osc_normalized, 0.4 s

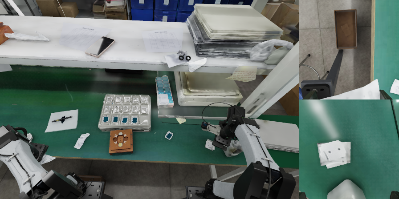R 259 -380 742, 20 -5 -98, 88 -42 20, 91. L 87 478 780, 0 22 -98, 100 -3 0, 64. Camera -69 -8 1466, 62 1 -79, 4 -100 2

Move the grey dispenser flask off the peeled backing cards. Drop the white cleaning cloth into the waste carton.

[0.003, 0.007, -0.032, 0.001, 0.018, 0.004, -0.99, 0.000, 0.000, 0.000, 0.000, 0.000, 0.000, -0.95]
